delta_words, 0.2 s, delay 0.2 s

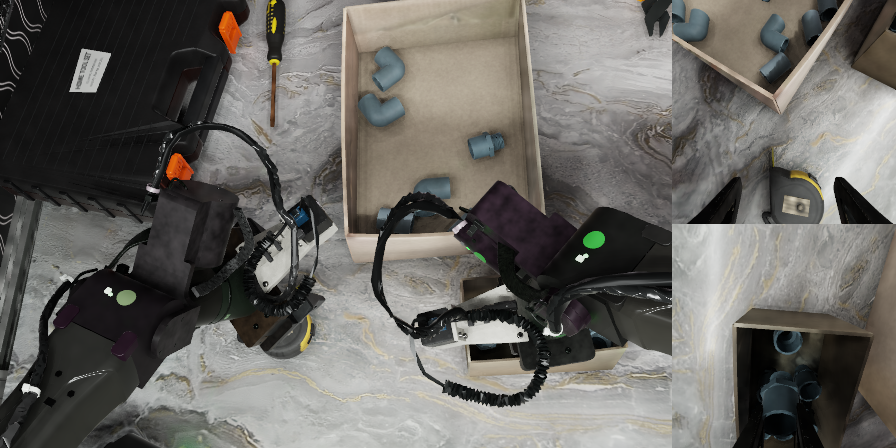R 76 769 183, -13 99 7, -15 -9 98, 23. L -159 752 237, 43 84 34, 56 4 -83, 71. Camera 868, -14 92 36, 99 15 0

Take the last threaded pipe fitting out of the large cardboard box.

R down 4 away 5 tipaway 1 tipright 1 close 11 L right 87 up 30 away 75 tipnear 3 cw 8 close 26
